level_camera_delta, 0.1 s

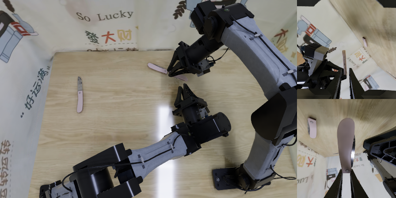R 77 541 265, -64 73 -25, 19 -16 -97, 18. L 123 582 222, -16 19 97, -66 71 -25, 20. Camera 705, 0 95 30, 100 0 0

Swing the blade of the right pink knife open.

R500503499499500500486 L500502498500501500499
